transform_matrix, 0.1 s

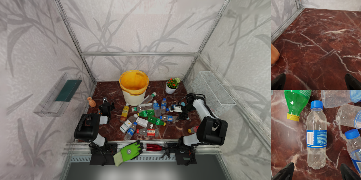R 236 -304 107, 1 34 -94, 99 -11 -2, 74. L 374 341 68, 84 30 -45, 31 -95 -6, 93. Camera -122 68 888, 64 -1 -77, -1 -100 1
right matrix: 0.109 0.994 0.013 0.236 0.935 -0.107 0.339 -0.304 0.339 -0.025 -0.941 0.107; gripper: 0.074
left matrix: 0.446 0.305 0.841 0.374 0.090 -0.951 0.297 0.341 0.890 -0.057 -0.452 0.068; gripper: 0.093

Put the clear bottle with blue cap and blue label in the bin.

right matrix: 0.104 0.994 0.030 0.236 0.935 -0.108 0.338 -0.300 0.340 -0.007 -0.941 0.093; gripper: 0.073
left matrix: 0.446 0.305 0.841 0.372 0.090 -0.951 0.297 0.341 0.891 -0.057 -0.451 0.072
